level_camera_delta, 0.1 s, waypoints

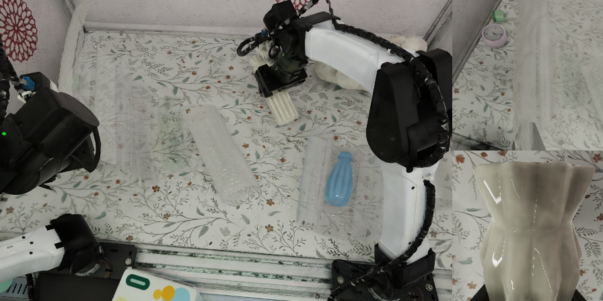R 120 588 550, -12 94 32, 91 -3 42, 57. L -264 450 294, -12 73 68, 97 -5 22, 5. Camera 692, 0 85 52, 100 0 0

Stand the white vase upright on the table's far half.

R488446535531504512459 L500500500500499500495
